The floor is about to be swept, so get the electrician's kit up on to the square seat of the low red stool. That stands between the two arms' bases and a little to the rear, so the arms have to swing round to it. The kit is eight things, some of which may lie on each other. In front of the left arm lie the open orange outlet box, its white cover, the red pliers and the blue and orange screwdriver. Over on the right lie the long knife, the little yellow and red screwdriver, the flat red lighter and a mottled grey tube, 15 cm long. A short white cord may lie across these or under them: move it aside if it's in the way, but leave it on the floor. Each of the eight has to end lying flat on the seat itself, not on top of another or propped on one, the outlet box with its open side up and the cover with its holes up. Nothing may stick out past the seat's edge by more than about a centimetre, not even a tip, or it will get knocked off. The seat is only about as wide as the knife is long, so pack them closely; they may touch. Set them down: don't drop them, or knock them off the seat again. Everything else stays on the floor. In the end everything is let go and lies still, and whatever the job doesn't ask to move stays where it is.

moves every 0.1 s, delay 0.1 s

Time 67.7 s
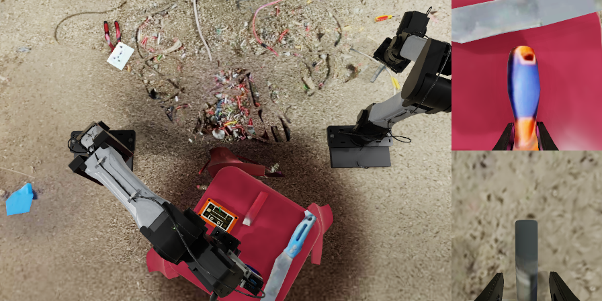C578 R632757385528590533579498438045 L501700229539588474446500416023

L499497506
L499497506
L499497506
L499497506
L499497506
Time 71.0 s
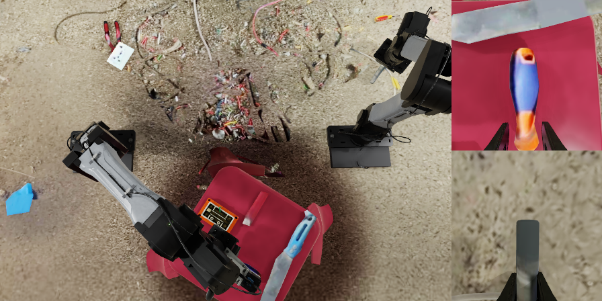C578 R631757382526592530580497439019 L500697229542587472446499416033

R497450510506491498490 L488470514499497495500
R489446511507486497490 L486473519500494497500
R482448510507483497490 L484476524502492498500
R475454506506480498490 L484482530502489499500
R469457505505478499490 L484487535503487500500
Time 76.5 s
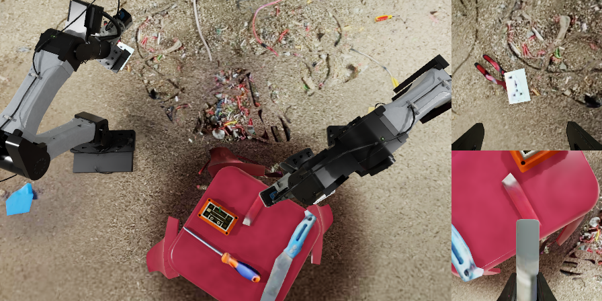C578 R530687269465592483451498587019 L418717372509587549576526440080

R494491454498478502490 L475536514495493503500
R495491454498477502490 L476537514495492503500
R497495457498478502490 L481539510495493503500
R499498462499479501490 L486538506494493502500
R501498469499482501490 L489535502494494502500
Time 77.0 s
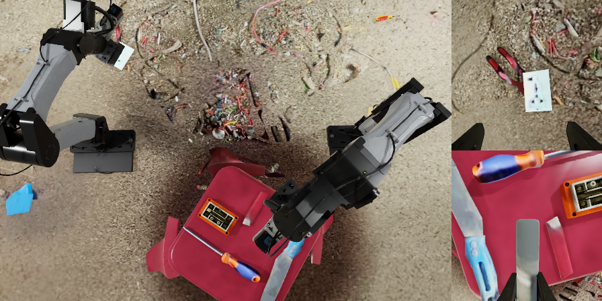C578 R524687250470592473429498571019 L409727381501586551582529450080

R501499475498485501490 L491531500495494502500
R503500480498487501490 L493528498495495502500
R503499482498489502490 L494526497495494502500
R502498482497490502490 L494524496495494502500
R503497484497492502490 L495521495495495502500
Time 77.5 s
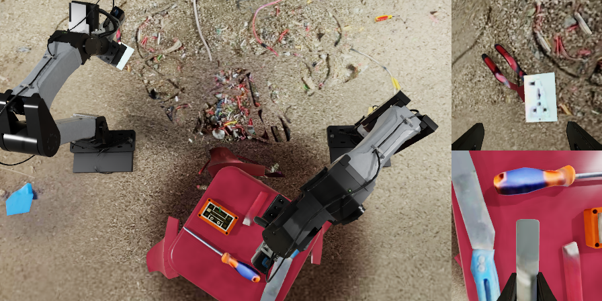C578 R523690244475592470421498561019 L408734384499586550583529452080

R503498486498493501490 L496520495495495502500
R503499487498493501490 L497520496495496502500
R503501487498493501490 L497521495495496502500
R503501487498493501490 L497522494495496502500
R505501490499494500490 L497520493496496501500
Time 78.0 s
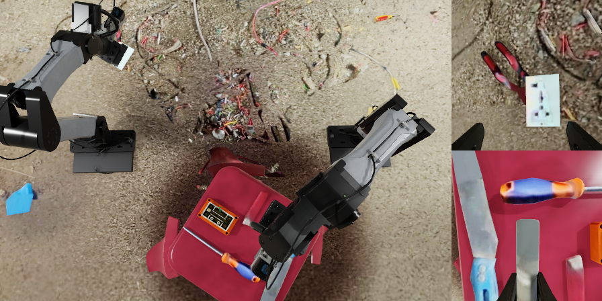C578 R522692241476591467417498556019 L407737385497587550584529455080

R506502492500495500490 L498517493496497501500
R506501492500496500490 L498515493496497501500
R506501493499497499490 L498514493496498501500
R506501493499497499490 L498514493495498501500
R505501494499497499490 L498514492495498502500
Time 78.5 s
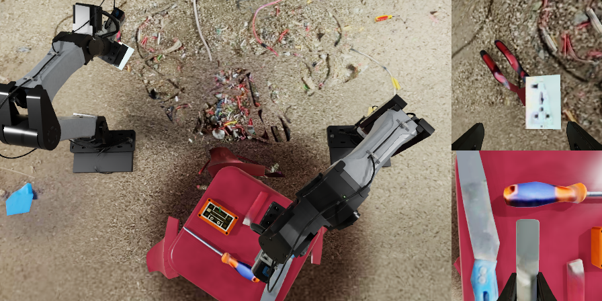C578 R522692240476591467416497554019 L407738385497586550585529456080

R505500494 L498514493495498502500
R505500494 L498513493496498501500
R505500494 L498513493496498501500
R505500494 L498513493496498501500
R505500494 L498513493496498501500
R505500495 L498513493496498501500
R504500495 L498513493496498501500
R504500495 L499511494496498501500
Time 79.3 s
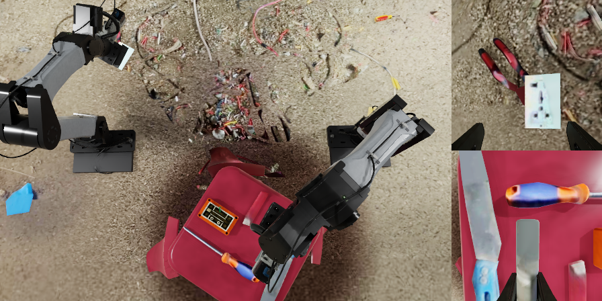C578 R522692240476591466415498553019 L407739385496587549585529456080

R504500495 L499507496498499501500
R504500495 L500503498
R504500495 L501502499
R503500496
R502499498
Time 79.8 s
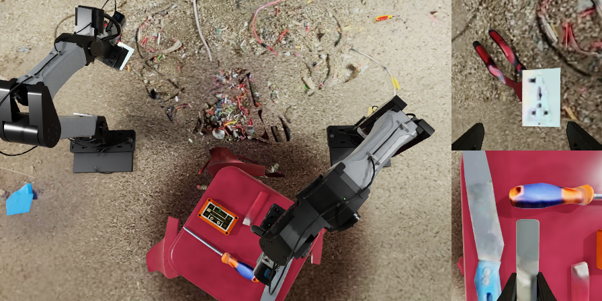C578 R522692239477591466415498552019 L406741384495588547586528457080

hold
hold
hold
hold
hold
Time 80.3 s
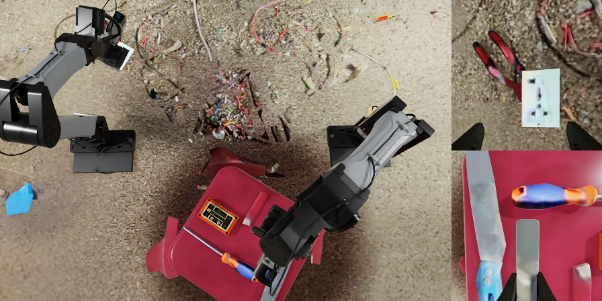C578 R523692238478591465415499552019 L406741384495588547585528456080

hold
R501503500 L501506501499500499494
R501507500501499500490 L503512503498500497494
R502512501 L505519504497501496500
R502511502 L506521504497501495500
R503508503 L506518502498501495500
R504502504 L505515501498501495500
